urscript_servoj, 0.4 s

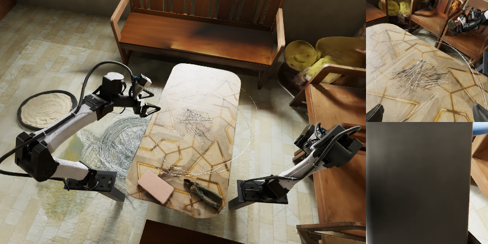R joints -50 115 42 19 -14 -10, 291 -680 222, 56 -28 -78, -55 -83 -9, 67. L joints -28 79 63 -16 39 4, 296 119 532, 29 -86 -41, -87 -41 26, 92. Camera -180 -16 1241, 48 1 -88, 6 -100 2
servoj([-0.8722, 2.0063, 0.7284, 0.3382, -0.2369, -0.1673]) # right
rq_move(69) # right
servoj([-0.4970, 1.3719, 1.0954, -0.2857, 0.6835, 0.0755]) # left
rq_move(0) # left

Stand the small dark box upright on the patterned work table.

servoj([-0.7535, 1.8861, 0.6470, 0.4253, -0.3387, -0.1196]) # right
rq_move(182) # right
servoj([-0.5843, 1.4072, 1.0033, -0.0655, 0.7910, 0.0454]) # left
